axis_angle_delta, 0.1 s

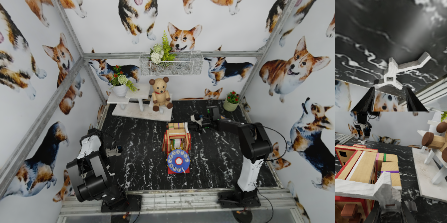R 386 -62 143, 4 97 -25, 99 0 17, 26. L 195 433 66, -9 14 -99, -86 -51 1, 43. Camera -130 71 884, 65 -2 -76, -3 -100 0

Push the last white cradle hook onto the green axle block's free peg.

right position: 0.0 0.0 0.0; rotation: 0.72 -0.08 0.69 0.1; gripper: 0.0
left position: -1.0 2.0 0.1; rotation: 0.90 0.42 0.09 5.5; gripper: 4.4
